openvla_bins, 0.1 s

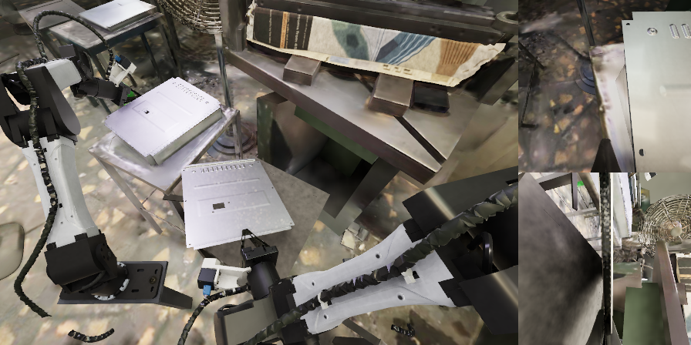R -27 136 495, -34 -58 74, 7 -80 -59, 2. L -431 -271 806, 47 -10 88, 78 51 -36, 0. Camera 561, 1 -56 -83

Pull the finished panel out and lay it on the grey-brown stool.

133 134 131 135 136 129 0 128 128 128 128 128 128 1
